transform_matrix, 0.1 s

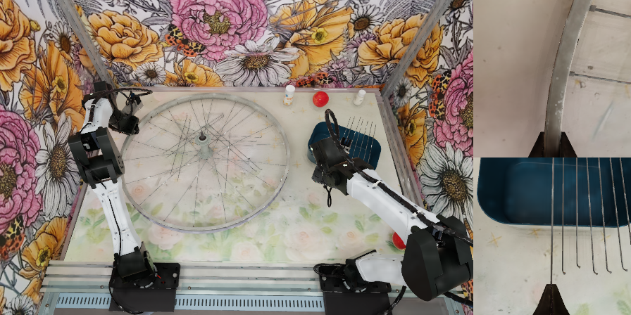R 295 -255 116, 47 -25 -85, -42 -91 3, 1. L 515 435 32, 26 -17 -95, -34 -94 7, 13. Camera -124 29 928, 51 1 -86, 2 -100 -1
right matrix: 0.776 -0.418 0.472 0.295 -0.339 -0.908 -0.246 -0.255 0.531 0.031 -0.847 0.116; gripper: 0.001
left matrix: 0.901 -0.343 0.265 0.515 -0.307 -0.937 -0.169 0.435 0.306 0.071 -0.949 0.032; gripper: 0.013

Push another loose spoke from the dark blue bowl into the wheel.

right matrix: 0.751 -0.435 0.496 0.296 -0.352 -0.900 -0.256 -0.255 0.558 0.018 -0.829 0.127; gripper: 0.000
left matrix: 0.901 -0.343 0.265 0.514 -0.307 -0.936 -0.170 0.435 0.306 0.072 -0.949 0.032; gripper: 0.008
